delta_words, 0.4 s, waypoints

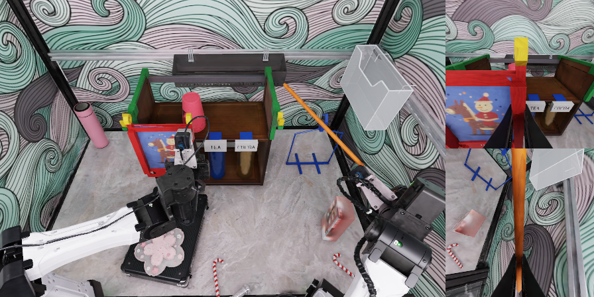R 394 543 310, 48 53 69, 62 -77 16, 9. L -88 507 448, 1 1 100, 100 -1 -1, 17. Camera 880, -1 76 65, 100 1 0

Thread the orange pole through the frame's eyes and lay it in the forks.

R left 41 up 94 away 97 tipaway 8 ccw 28 tipright 14 close 9 L down 1 tipaway 0 close 17
